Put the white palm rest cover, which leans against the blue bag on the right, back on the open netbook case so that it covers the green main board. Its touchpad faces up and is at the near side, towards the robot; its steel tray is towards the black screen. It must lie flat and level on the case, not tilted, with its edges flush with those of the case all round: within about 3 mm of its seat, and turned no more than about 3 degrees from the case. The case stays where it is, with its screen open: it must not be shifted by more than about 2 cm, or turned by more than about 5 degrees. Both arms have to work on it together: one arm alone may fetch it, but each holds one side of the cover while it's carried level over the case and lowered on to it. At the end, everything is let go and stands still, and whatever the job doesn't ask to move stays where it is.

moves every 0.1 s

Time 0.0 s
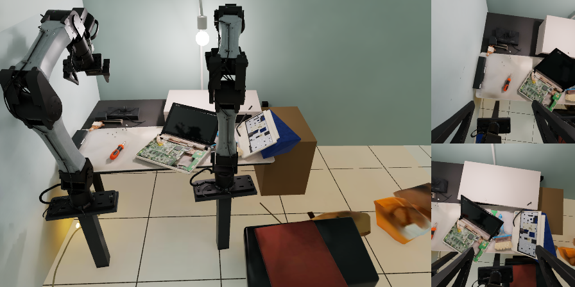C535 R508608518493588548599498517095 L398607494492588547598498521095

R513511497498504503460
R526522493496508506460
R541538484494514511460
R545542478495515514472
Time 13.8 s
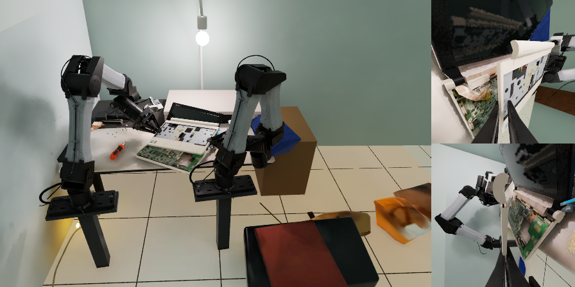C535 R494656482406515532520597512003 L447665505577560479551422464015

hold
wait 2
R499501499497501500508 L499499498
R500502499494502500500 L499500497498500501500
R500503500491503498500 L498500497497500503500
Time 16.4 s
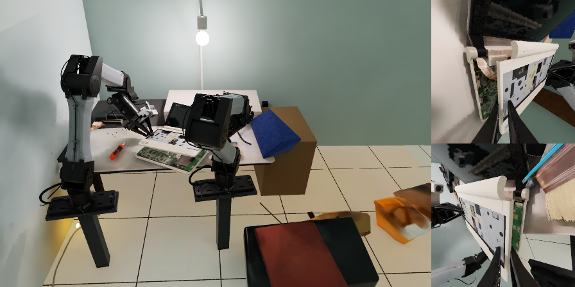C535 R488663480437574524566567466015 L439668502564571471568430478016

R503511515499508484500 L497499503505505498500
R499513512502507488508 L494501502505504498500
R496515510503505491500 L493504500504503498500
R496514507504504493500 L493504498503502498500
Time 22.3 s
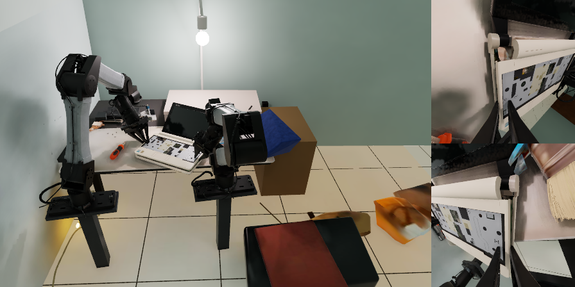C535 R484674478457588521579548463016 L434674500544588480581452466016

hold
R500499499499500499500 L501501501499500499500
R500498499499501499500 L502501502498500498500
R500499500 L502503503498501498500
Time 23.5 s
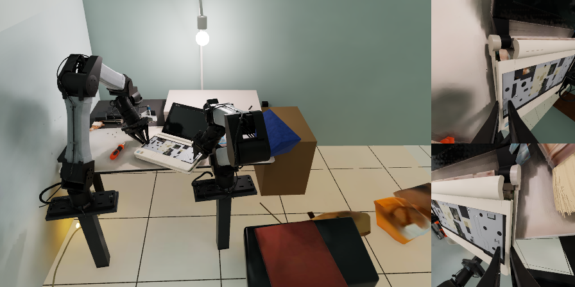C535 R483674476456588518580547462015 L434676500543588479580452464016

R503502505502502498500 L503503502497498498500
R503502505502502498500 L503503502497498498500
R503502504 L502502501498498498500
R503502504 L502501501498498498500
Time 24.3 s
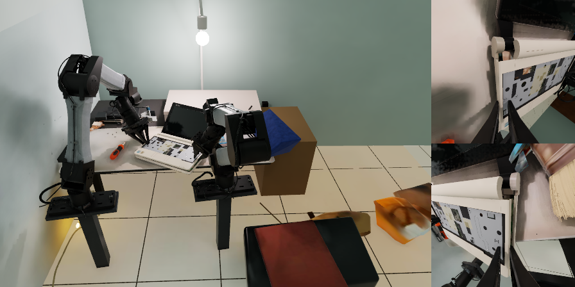C535 R484674478458588521580547462015 L434676501544587478580451466016

R501502500 L502501499
R501502499 L502501499
L502501499
L502501498
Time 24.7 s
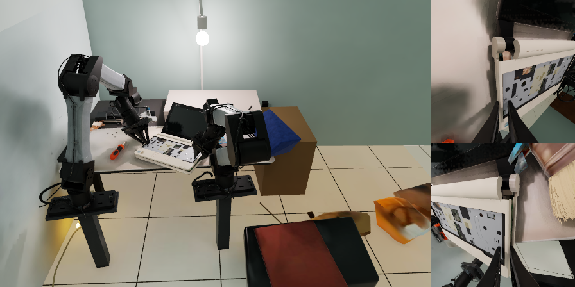C535 R484675478458588521580547462015 L434676501544587478580451466016

L502501498
L502501498
R502500498499500500523 L500500499499501499523
R504499497499500500523 L498499500499501499523
R505500495498500499512 L496500501500501501513
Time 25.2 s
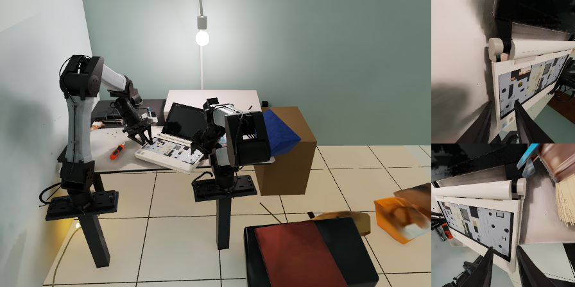C535 R483673479456586524578550463037 L435677500547585476579447468037

R506503491496500498500 L494496502502501502500
R507498489495499497500 L490487505503501502500
R508492489495500497500 L487480506503501503500
R510483488495500497500 L482471507503502503500
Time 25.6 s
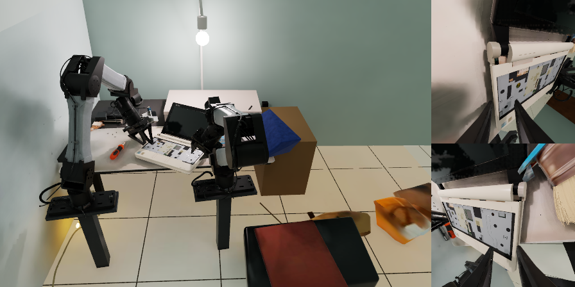C535 R483671480455586525578552464037 L435676502548585477578447467037

R510476487495499497500 L476465507502501503500
R509478485494499496500 L472466505502501504500
R508482482492498496500 L473468502501501504500
R507493481491498496500 L479477497501502504500
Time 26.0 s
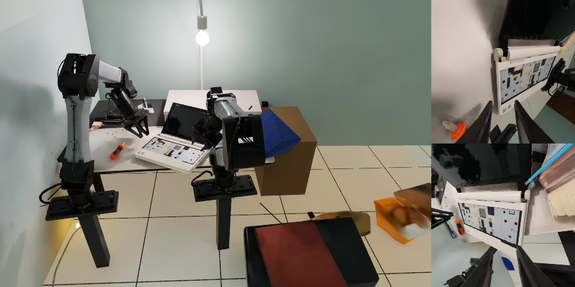C535 R484662481455585528577553465037 L431669505549584478578446467037

R507499482491499496500 L484482495501502504500
R507505482491499496500 L486487494501502505500
R507505484492499496500 L487488496502502505500
R507504486493499496500 L487488498502502504500
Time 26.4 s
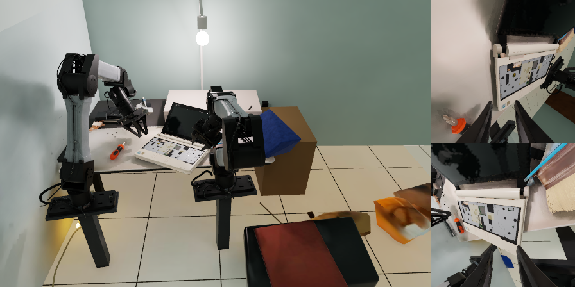C535 R484662480455585526578552465037 L431668504549584476578446468037

R506503487493500496500 L487488498503502504500
R505503488494500497500 L488490499503501504500
R505503491495500497500 L491492499503501504500
R504503493496500498500 L495495499502501503500
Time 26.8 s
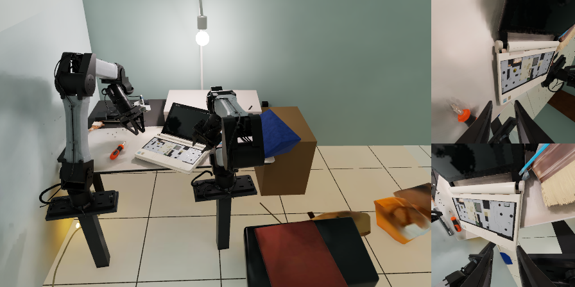C535 R485663477456587521579549463037 L428665504546586477579449466037

R503502496 L497499500
R502501499
hold
hold
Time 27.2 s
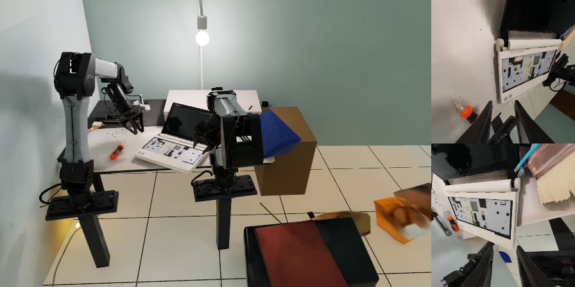C535 R486663476457588520580547462037 L427665504545587477579450465037

hold
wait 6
L501505501503499506495
L501508501506499513495
L501512501510498521495
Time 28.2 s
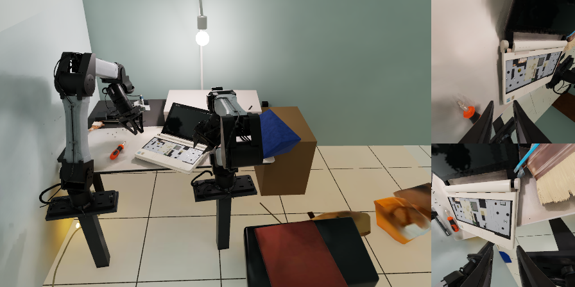C535 R486663476457588520580547462037 L427666504539590480582456464033

L502512500513498527495
L501519502513498523495
L499528505511496518495
L496531505507496512495
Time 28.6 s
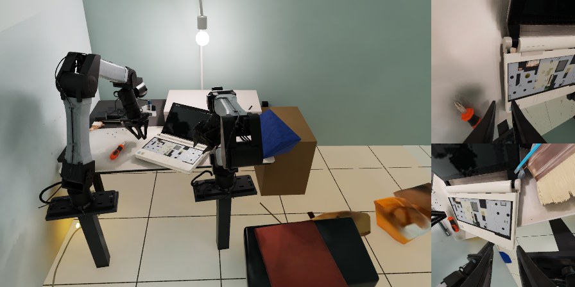C535 R486663477457588520579547462037 L429672503520597487588476460026

L497528506505496508495
L499518506504497504495
L500514503502498503495
L503512499501499502495
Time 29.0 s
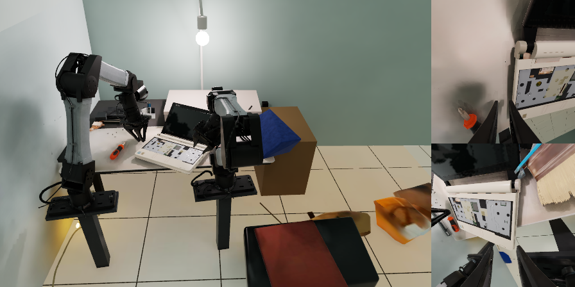C535 R486663477457588520579547462037 L428675505517598492590481461019

L505511496500499502495
L507510493499500502495
L507509493499500502495
L507508493499500502495
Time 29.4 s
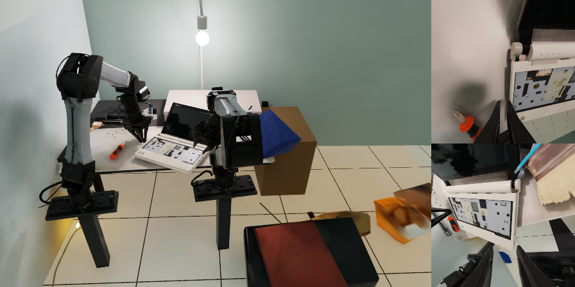C535 R486663477457588520579547462037 L430676504517598492590481461011

L507508493499499502495
L507508493499499502495
L507507493499499502495
L504507494
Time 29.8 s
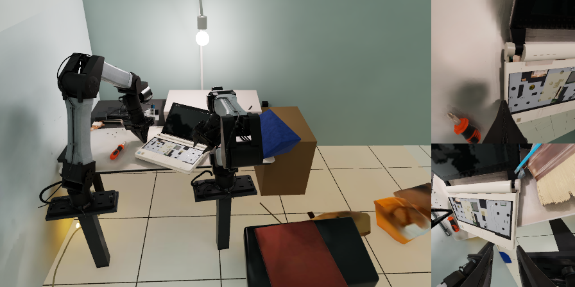C535 R486663477457588520579547462037 L432676503517598492590481461000

L502507494
L501507495
L501507495
L501506496
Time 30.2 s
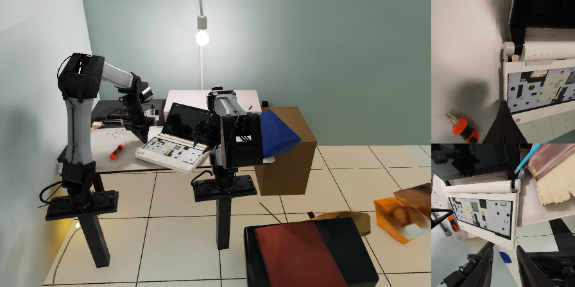C535 R486663477457588520579547462037 L432676503517598492590481461000

L501506496
L501505496
L501505497
L501505497
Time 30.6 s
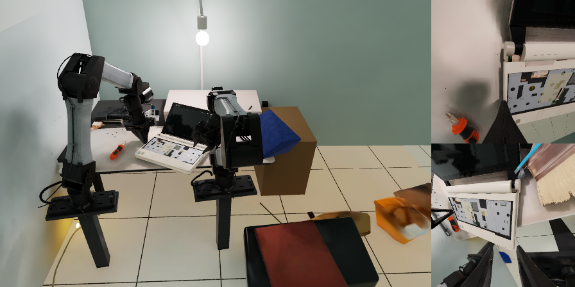C535 R486663477457588520579547462037 L432676503516598493591483462000

L501505497
L501505497
L501505497
L501505497
L501505497
L501505497
L501505497
L501505496
L502505496
L502505496
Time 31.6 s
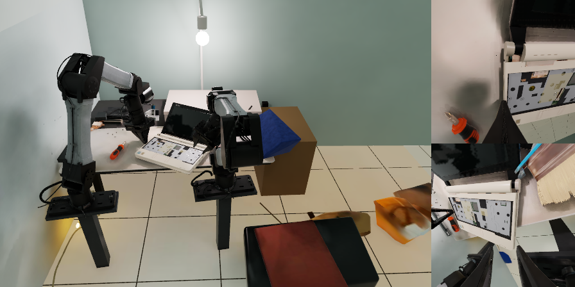C535 R486663477457588520579547462037 L432676503515599493591483462000

L503505496
L503505496
L503505496
L503505495
L503505496
L503505496
L503505495
L503505495
L503505496
L503505496
L503505496
L503505495
L503505496
L503505496
L504505495
L504505495
L505505495
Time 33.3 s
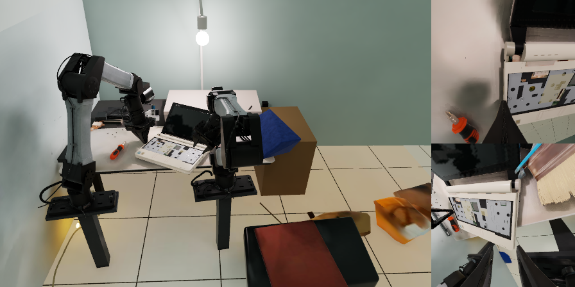C535 R486663477457588520579548462037 L432676503514599494591484462000

L505505494
L505505494
L505505494
L505505494497501499500
L505505494497501499500
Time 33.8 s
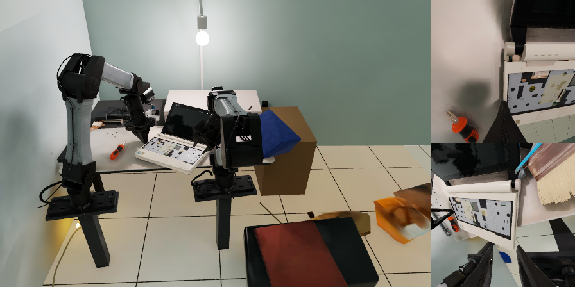C535 R486663477457588520579548462037 L432676503514599494591485462000

L505505495497501499500
L505505495497501498500
L505505495497501498500
L505505494497501498500
L505505494497501498500
L505505494497501498500
L505505494497501498500
L505505494497501498500
L505505494497501498500
L499505498497501498500
L492505501497501498500
L489502502497501498500
L488499503497501498500
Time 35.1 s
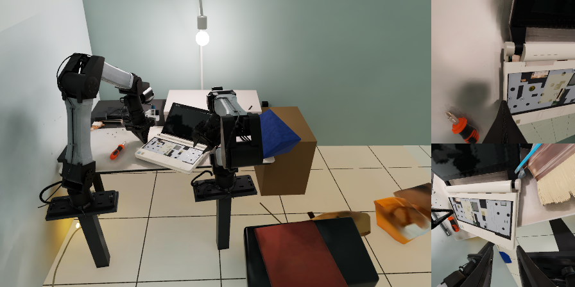C535 R486663477457588520579548462037 L431676503515599494591483462000

L487488504
L487478505
L489469506
L491465506
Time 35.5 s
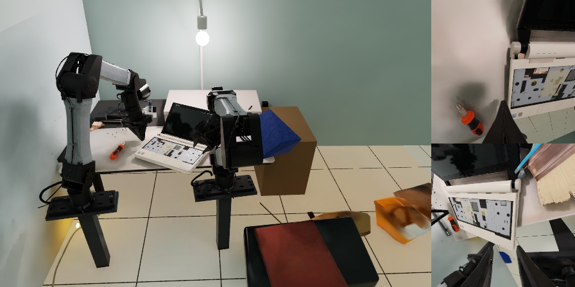C535 R486663477457588520579548462037 L429673504515599492591483462000

L492470502
L493476500
L494481499
L495483502
